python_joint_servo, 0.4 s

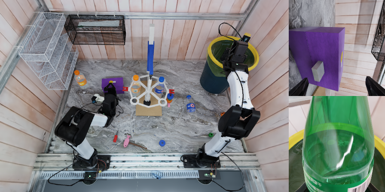R joints -13 101 98 -24 19 9, 497 -482 317, 74 -51 -43, -57 -82 0, 58. L joints -22 97 28 52 -27 -98, 407 215 105, 96 9 -26, 25 3 97, 88. Camera -130 20 947, 50 -1 -86, -1 -100 1
right.servo_j([-0.226, 1.768, 1.713, -0.417, 0.332, 0.156])
right.gripper.move(0.058)
left.servo_j([-0.389, 1.691, 0.490, 0.904, -0.464, -1.711])
left.gripper.move(0.088)

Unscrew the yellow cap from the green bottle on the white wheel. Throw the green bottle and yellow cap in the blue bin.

right.servo_j([-0.225, 1.764, 1.709, -0.399, 0.333, 0.155])
right.gripper.move(0.052)
left.servo_j([-0.389, 1.693, 0.490, 0.912, -0.468, -1.712])
